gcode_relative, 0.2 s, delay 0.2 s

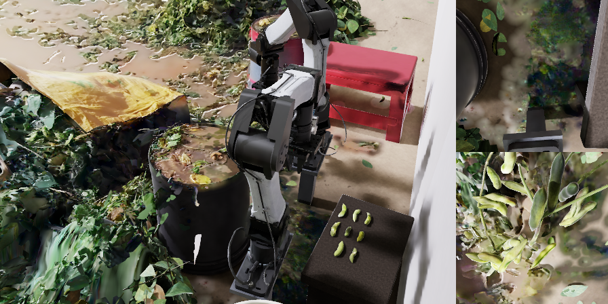R 194 -397 210, -3 3 -100, -95 30 4, 27. L -9 37 337, 0 -4 -100, -100 9 -1, 22. Camera -196 923 1048, 30 -74 -60, -93 -38 0

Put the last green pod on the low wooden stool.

T1 G91 G1 X0.0 Y0.0 Z0.0 A0.0 B0.0 C0.0 S27.3
T2 G91 G1 X57.2 Y-9.7 Z10.6 A0.2 B0.1 C-2.9 S22.4
